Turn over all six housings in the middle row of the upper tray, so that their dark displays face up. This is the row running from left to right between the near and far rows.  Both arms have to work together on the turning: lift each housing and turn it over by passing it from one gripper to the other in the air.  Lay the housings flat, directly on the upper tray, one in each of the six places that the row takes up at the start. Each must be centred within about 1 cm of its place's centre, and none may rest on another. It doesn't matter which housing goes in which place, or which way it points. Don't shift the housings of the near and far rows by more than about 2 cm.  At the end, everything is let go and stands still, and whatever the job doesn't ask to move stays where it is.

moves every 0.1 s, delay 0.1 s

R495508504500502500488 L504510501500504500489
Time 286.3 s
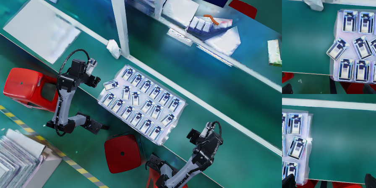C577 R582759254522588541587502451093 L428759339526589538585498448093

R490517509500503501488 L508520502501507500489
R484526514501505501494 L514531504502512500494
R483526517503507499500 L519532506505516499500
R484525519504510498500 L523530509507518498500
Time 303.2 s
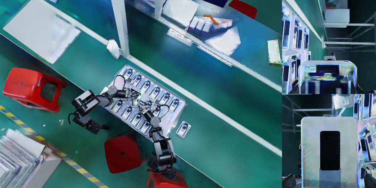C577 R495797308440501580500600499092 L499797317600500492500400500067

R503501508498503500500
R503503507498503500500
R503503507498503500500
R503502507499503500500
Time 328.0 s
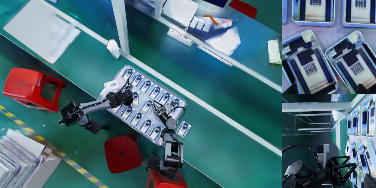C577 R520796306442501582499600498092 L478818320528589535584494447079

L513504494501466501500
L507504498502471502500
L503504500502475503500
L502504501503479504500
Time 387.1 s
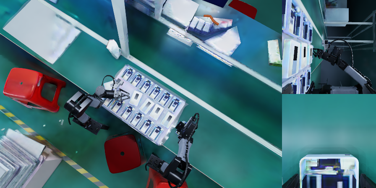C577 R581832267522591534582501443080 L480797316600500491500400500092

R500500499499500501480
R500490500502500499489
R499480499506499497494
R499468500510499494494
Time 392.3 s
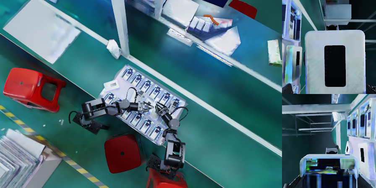C577 R525797305442501581498600498067 L519798295600500491500400499093

hold
hold
hold
hold
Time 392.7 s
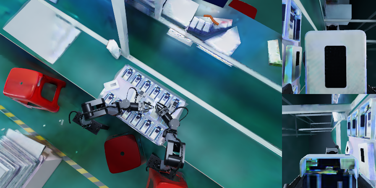C577 R525797305442501581498600498067 L520798295600501491501400499093

L500496500500500500468
L500493500500500500468
L499494500500500500483
R499497501 L498498500500500501494
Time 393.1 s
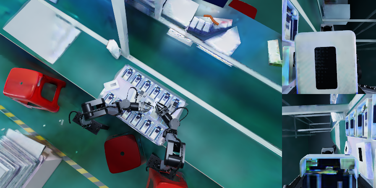C577 R525798305442502581498600496067 L520797295600499491499400499068

R499497501 L498498499500500501494
R499497501 L498498499500500501494
R500497501 L498498500500500501504
R500497501 L498498500
R500497501 L498498500
R500497501 L498499500
R501498501 L498499499
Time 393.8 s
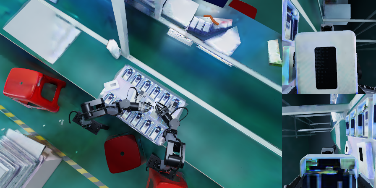C577 R525797305442502581497600496067 L520796295600500491500400499068

R501498501
hold
hold
hold
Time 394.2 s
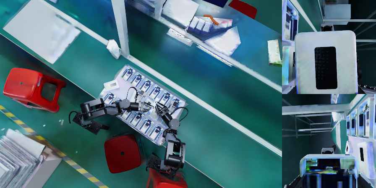C577 R525797305442501581497600496067 L520796295600500491500400499068

hold
hold
hold
R501500501501501499526
R501500500501501499526
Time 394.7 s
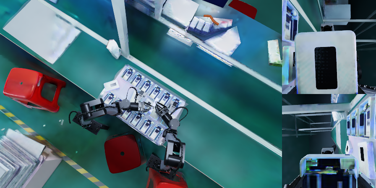C577 R524797305441501581498600497072 L520796295600500492500400499068

R508501496500501500516 L496499503
R516504491497501502500 L493495507
R522504487497500502500 L488495509505500504500
R523504483496500502500 L484496511509500509500
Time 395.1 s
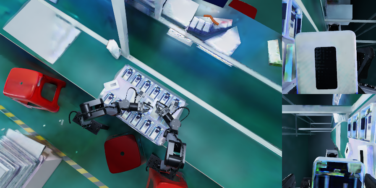C577 R528796305443500582501600501092 L518798295600503492503400500068

R512504481494498500500 L480494515515501514500
R503506482492496498500 L476497516518502517500
R501509480488496493500 L471508518519502522500
R504514478483497489500 L468516519519503525500
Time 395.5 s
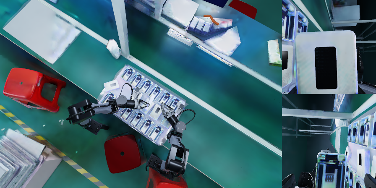C577 R535792302445500583506600504092 L511793300599514495514402489068

R507518475479499486500 L467521520518503527500
R508521474476499484500 L467522521519504526500
R508526472474499483500 L466522520519504526500
R509531470472500483500 L465522520519504526500
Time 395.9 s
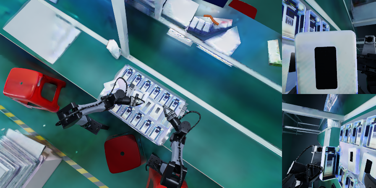C577 R538786296447516584527596499092 L501798307592538499537411474068

R510534467471502483500 L465519521519504525500
R510532465471502483500 L464516523520503524500
R510529464472502483500 L464515525521503524500
R511525464473503482500 L463514526521503524500
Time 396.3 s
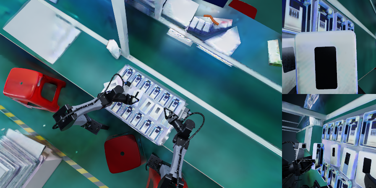C577 R543787291455539580548586484092 L490804313580559505556427461068

R511523463474503482500 L464512527521503524500
R512521462474503482500 L463510528521503524500
R512519462475503482500 L466509527521503524500
R512518462476504481500 L468509526521503524500
